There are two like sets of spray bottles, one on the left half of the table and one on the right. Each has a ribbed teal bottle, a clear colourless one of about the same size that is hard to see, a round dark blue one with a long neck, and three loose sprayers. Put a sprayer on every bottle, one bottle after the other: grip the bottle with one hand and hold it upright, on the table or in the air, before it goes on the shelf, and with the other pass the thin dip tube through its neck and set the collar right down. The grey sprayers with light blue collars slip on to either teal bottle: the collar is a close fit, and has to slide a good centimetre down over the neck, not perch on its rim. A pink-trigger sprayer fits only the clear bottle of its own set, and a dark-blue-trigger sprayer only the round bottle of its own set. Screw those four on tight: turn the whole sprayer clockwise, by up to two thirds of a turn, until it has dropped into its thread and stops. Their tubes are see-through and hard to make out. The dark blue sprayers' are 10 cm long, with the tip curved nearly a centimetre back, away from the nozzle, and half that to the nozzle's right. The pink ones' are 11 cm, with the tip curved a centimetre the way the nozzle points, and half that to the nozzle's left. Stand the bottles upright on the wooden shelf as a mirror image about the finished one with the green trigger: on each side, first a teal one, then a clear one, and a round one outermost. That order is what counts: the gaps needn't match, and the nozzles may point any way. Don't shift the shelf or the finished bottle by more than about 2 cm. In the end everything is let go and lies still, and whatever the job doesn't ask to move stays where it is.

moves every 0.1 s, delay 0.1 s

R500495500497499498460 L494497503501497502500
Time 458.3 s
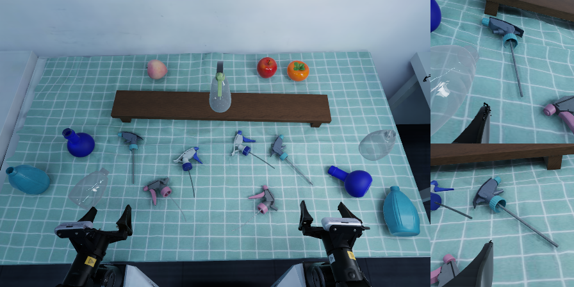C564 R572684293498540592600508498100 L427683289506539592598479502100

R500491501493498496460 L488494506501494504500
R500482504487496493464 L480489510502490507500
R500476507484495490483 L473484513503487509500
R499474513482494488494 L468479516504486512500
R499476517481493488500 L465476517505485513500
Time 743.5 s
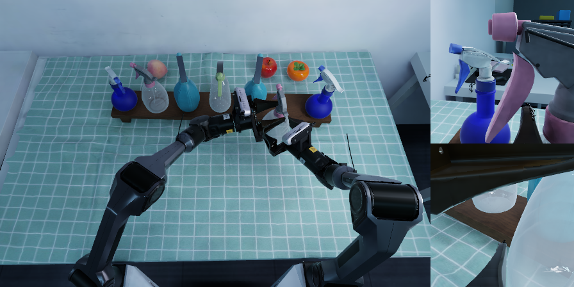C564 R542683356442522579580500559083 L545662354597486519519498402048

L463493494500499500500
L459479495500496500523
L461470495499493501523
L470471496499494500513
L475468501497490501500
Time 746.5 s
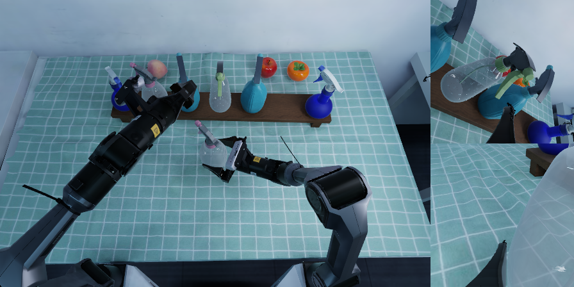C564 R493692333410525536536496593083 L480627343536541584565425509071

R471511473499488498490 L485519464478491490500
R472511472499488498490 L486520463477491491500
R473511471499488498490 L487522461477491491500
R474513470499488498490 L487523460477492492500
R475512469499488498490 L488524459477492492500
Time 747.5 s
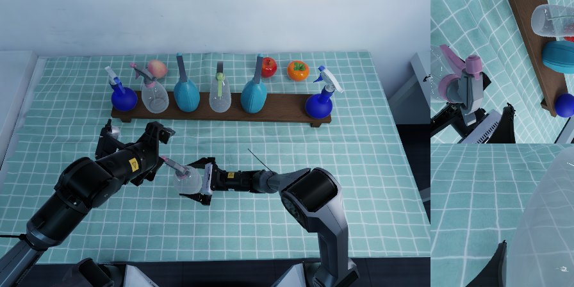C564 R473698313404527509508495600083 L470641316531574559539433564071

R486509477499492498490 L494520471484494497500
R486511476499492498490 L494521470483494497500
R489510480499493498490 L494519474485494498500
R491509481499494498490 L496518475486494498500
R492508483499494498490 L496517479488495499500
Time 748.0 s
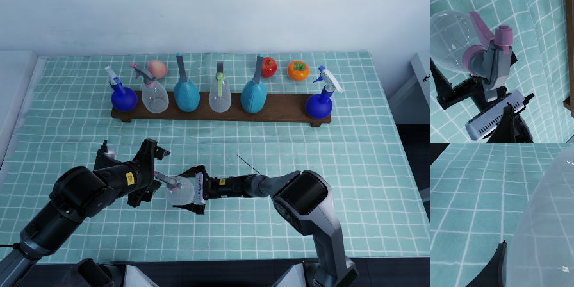C564 R467699305404528499498495600083 L468648305530584545529447579071

R493508485499495499490 L496517480489495499500
R494508487499496499490 L496515482490496500500
R496507489499496499490 L497512485492497500500
R497506490500497499490 L497510488493497500500
R497505491500497499490 L498509489494498500500
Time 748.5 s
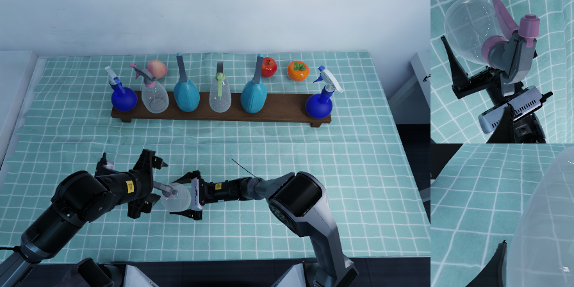C564 R465701300404528494493495600083 L467653299529588537524456587071

R497505491500497499490 L498509489494498500500
R496506490499497499490 L497509490495498500500
R496506490499497499490 L497509490494497500500
R497505492499497499490 L498507492496498501500
R499505495 L498505494497499501500
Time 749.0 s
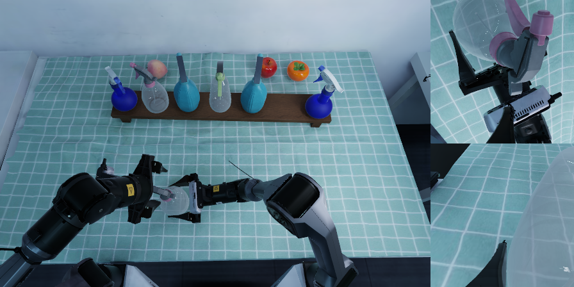C564 R464701298404528492490495599083 L466655297529590533521461590071

R500504496 L498503495
R500504496 L498503496
R500504497 L498503496
R501505497 L498503496
R501504497 L499502497
R500503498 L499501498
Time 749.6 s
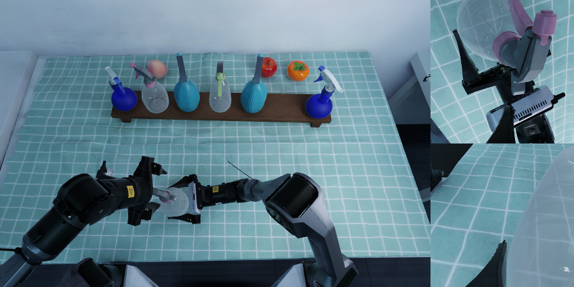C564 R463702297405528491489495599083 L466656295528591531520463591071

hold
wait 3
L500506500497499502500
L499513501494498504500
L498525501489497508500
L497536502486496511500
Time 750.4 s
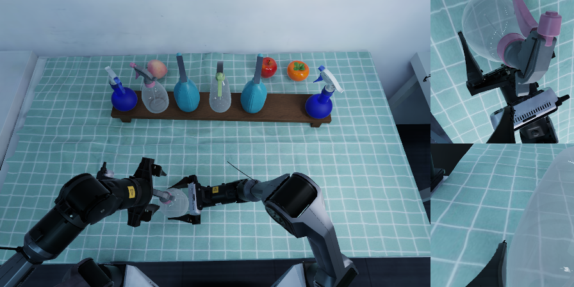C564 R463702297405529490488495599083 L465658295526593528520467592071

L497542502485496511500
L497541502486496510500
L497529502490497507500
L499525503492498506500
L500523503494498504500
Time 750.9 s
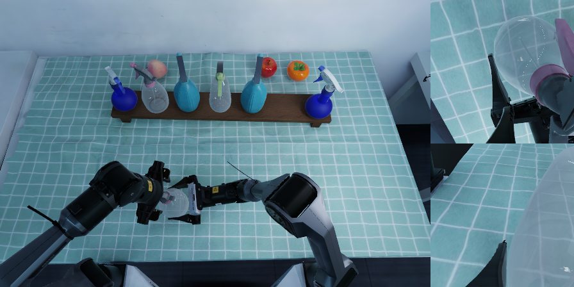C564 R463702297405529490488495599083 L465671294512598512521485597071

L500519503495498503500
L501516503497498502500
L502514505497498502500
L502510505
L502507504
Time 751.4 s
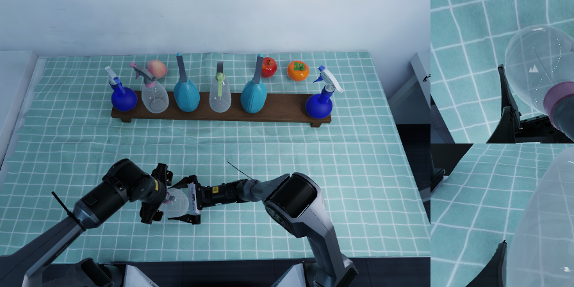C564 R463702297405529490488495599083 L464677294507600506520493598071

L502504504500499499460
L501503504501499499460
L501503504500499499460
L501502503500499500461
R501499502 L500502502500500500468
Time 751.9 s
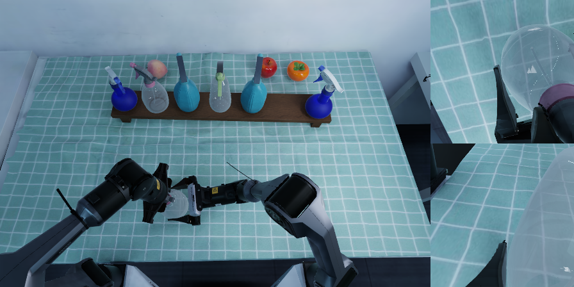C564 R463702296405529489487495599083 L465678295508600506520493598033

R501499502 L500502502500500500468
R501499501 L500501502500500500468
R501499501
hold
L501505501
L501508501
L501510501
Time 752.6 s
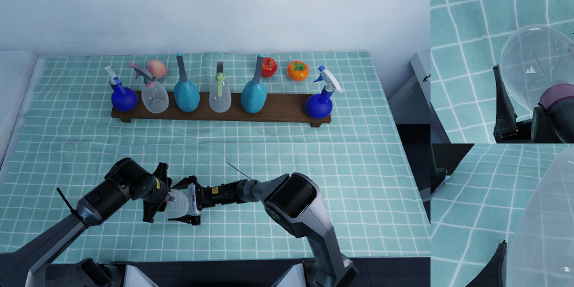C564 R463703296405529489488496599083 L465678295508599506519493598033

L501510501
L501513500
L501516500
L501517500
L501516500502520502490
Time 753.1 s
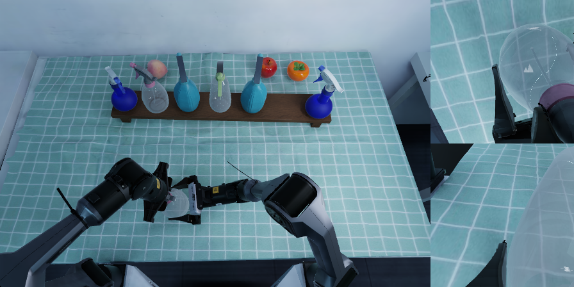C564 R464703297405529490488497599083 L465678295509599507519491598033

L501513500504540503490
L501514500505556505490
L501513500505561506490
L500512500505561506490
L500511500505561506490
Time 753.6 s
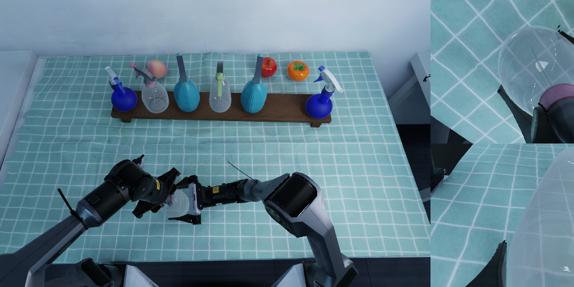C564 R464703297405529490488496599083 L465680295509599508571488569032

L499509500505561506490
L499509500506563506490
L499509500506563506490
L499509500506563506490
L500509500505564506490
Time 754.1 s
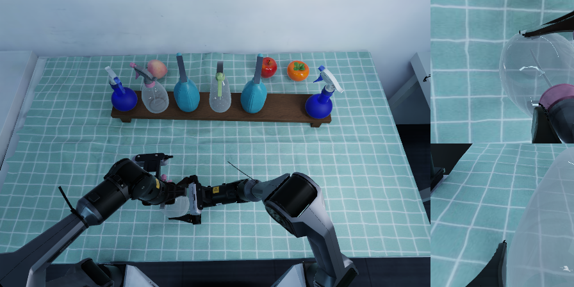C564 R464703297405529490489496599083 L465680296509599508600491502032

L500509499505565506490
L500509499506566507490
L500509499506566507490
L500500500500500500490
R499499498 L500500500500500500490
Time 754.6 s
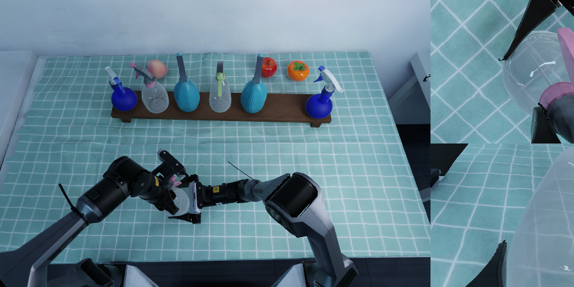C564 R464703298405529492490497600083 L465680297511599509570499429033

R499499498 L500500499498492500490
R499499498 L499502499498496501490
R499499498 L500502499499497501490
R499499498 L500502499
R499499498 L500502499
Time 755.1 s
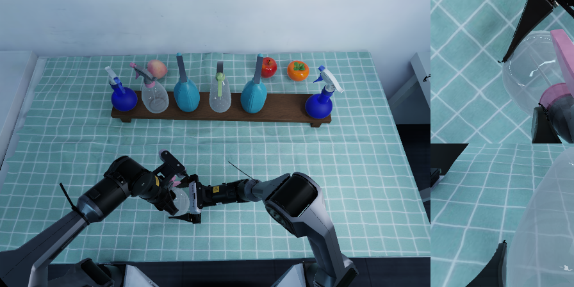C564 R464703298405529491490497599083 L465680297511599509571499429032

L500503499498492500490
L500503499497486500490
L500503499497481499490
L500503499497479499490
L500503499498484499490
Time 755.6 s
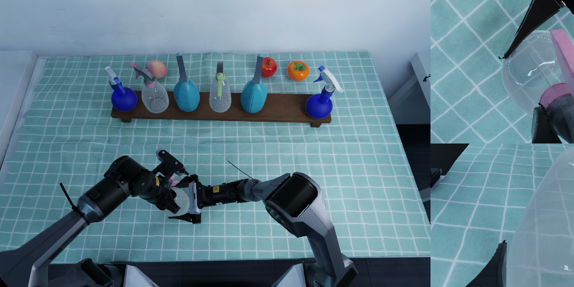C564 R464703297405529491490497599083 L465680297510599509578497438032

L500503499498490500490
L500503499500503501490
L500503499501513502490
L500503499502522502490
L499503499503528503490
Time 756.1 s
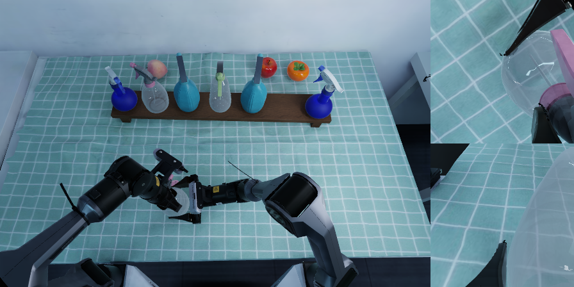C564 R464703297405529491490497599083 L465680297510599509580497440032

L499503499503531504490
L500503499503533504490
L500503499504538504490
L500500500500500500490
L500500500500500500490
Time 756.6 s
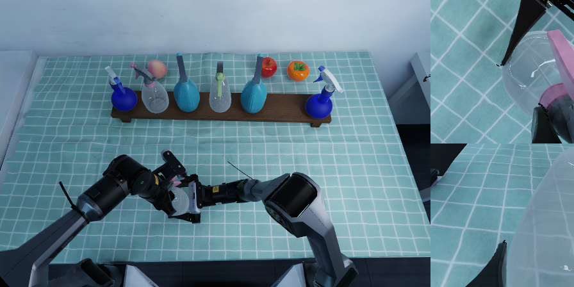C564 R464703298405529492491497600083 L465680298511599509564500423032

R500500498
hold
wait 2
L500498496499493500490
L500495492498485499490
L500495493498486499540
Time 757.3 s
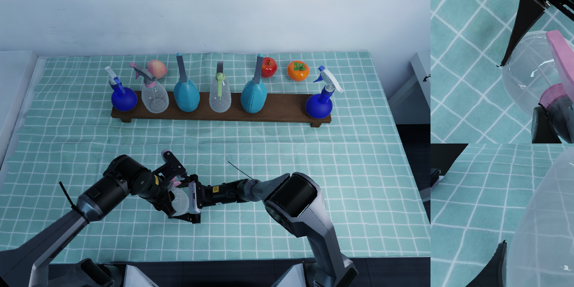C564 R464703297405529491489497599083 L465680297511599508565499424032

L500496496499489499540
R501500505 L500496499500493499533
R503504511496506497490 L500496499501498499514
R504505513495507497490 L500496499
R504506512495506497490 L500496499
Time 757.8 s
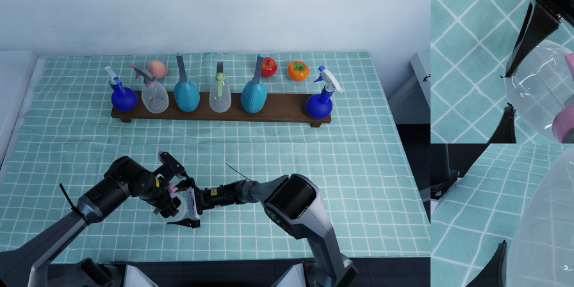C564 R462701294405527486483491598083 L465680296510599507572498431071

R504506509496505497490 L500496499
R503505505498503497490 L500497499
R502504501 L500498499
R501502499
R501501498 L499492499501500499500
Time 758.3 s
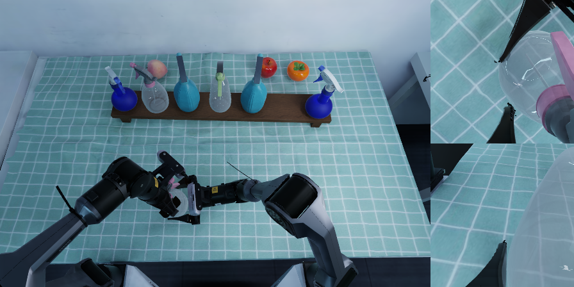C564 R463702297405529490488495599083 L465679296511599508573498432071

L498485499502500499500
L497472499506499496500
L497462499510499494500
L497456499513499491500
L497455500515499490500
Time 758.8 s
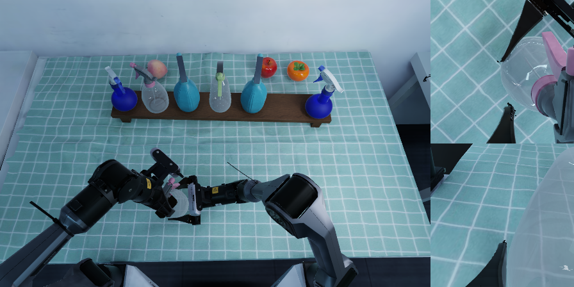C564 R463702296405529490488495599083 L464672295515598514573499432071

L498462500513499491500
L498469501511499493500
L500481501507500496500
L501489502504500498500
L502494502
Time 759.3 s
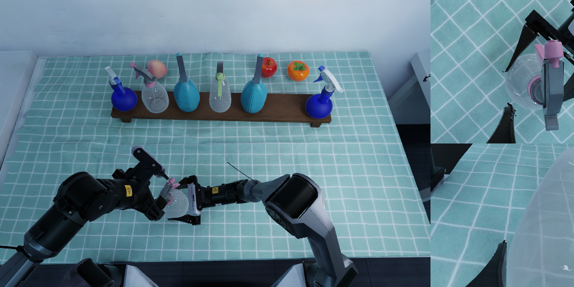C564 R464702296405529490488495599083 L463659295525592530575502433071

L502495502
L502495502
L502495502
L502496502
L501498501
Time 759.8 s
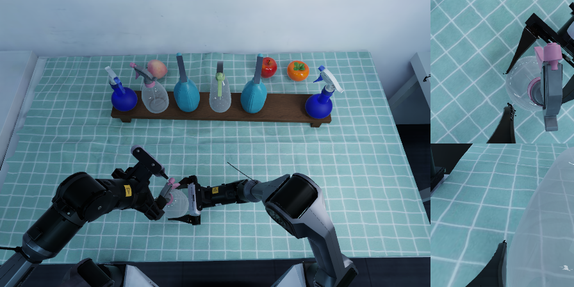C564 R464702296405529490488495599083 L463658295525592531575502433071

hold
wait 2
L501506500497498501500
L502512501494496503500
L503525501488491505500
L503536501484488507500
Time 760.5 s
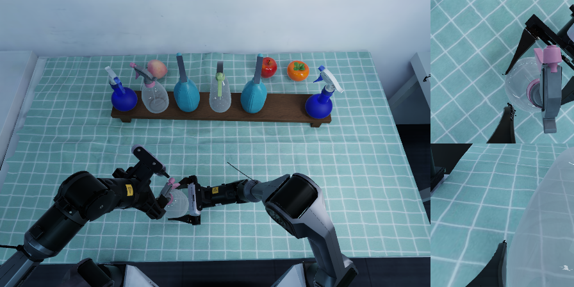C564 R464702296405529490488495599083 L464659295524592530576501435071

L502541499482487509500
L500541498483488509500
L498532496487492507500
L498529496490495506500
L498526496492497505500
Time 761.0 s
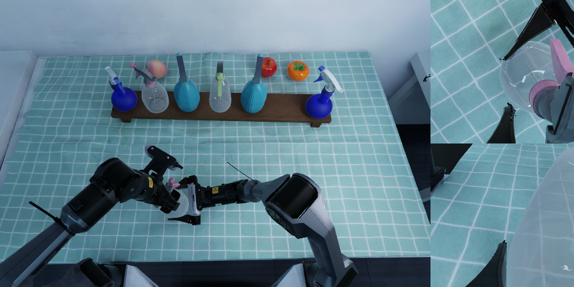C564 R464702296405529490488495599083 L465671296513598515585497447071

L498525497492498505500
L499522498494499504500
L499519499495499504500
L499516498496499503500
L499512498496499502500
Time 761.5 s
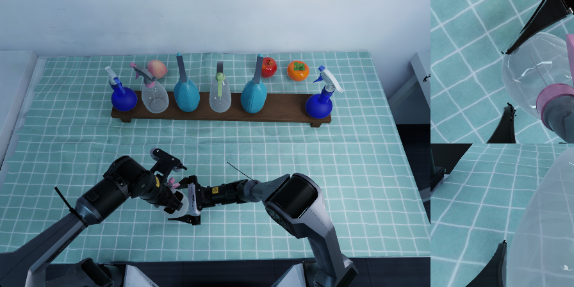C564 R464702296405529490488495599083 L465678296508599509586498449071

L499509497497500502500
L499507497498500501460
L499506498498500501460
L499507498498500501460
L498506498498500501461
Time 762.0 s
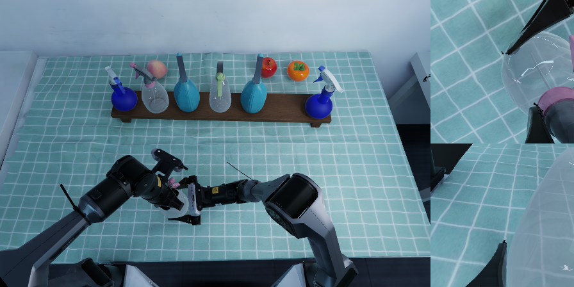C564 R464702296405529490488495599083 L465679296507599508586498449033

L499505498498500501472
L499505498498500501473
L498504498498500501473
L498504498
L499504498
L499506498
L500509498
L500509498
L499511499
L499513499
L499513499499507501490
L500512499500515502490
L500511499501523503490
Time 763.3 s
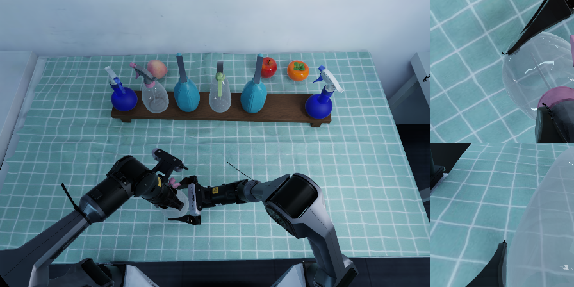C564 R464703296405530490489496599083 L465679296508599508586498448028

L500511499502528503490
L500500500500500500490
L500500500500500500490
L499502499
L499501499
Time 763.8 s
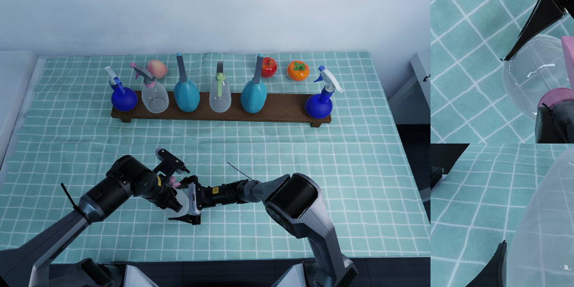C564 R464703297405530491490497599083 L465679297509599509580498440028

L499501499
L499499498499500501540
L498497498499500501540
L498495498499500501538
L499492499500500500518
R500501501497501500490 L499484499502500498500
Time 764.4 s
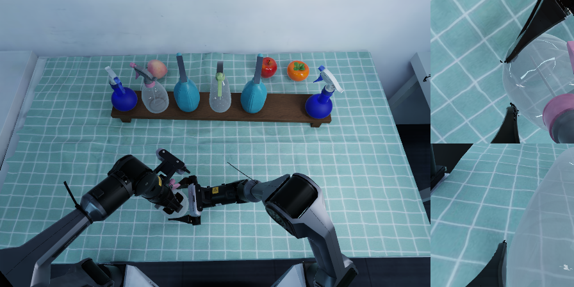C564 R464702296405529490487493599083 L465680297508599508580498440069

L499477500505499497500
L499465500509499493500
L498454500513499490500
R505493508500503500490 L497449500516499488500
R510484514501506500490 L497448499517499488500
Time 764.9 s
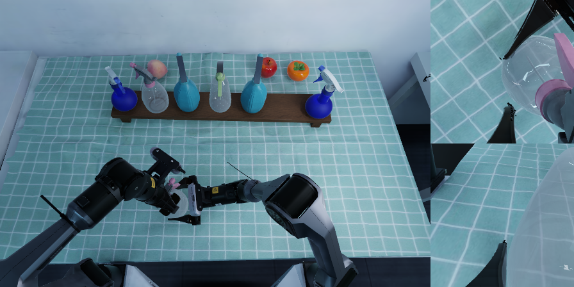C564 R463702296405529490488494599083 L465672296513598515580498440071

R516476522501510500490 L497457499514499490500
R522475527501513499490 L497465500511499492500
R524476529501514498490 L498472500509499494500
R526478530501516498490 L498478501507499496500
R527479530501516499490 L499483501505499497500
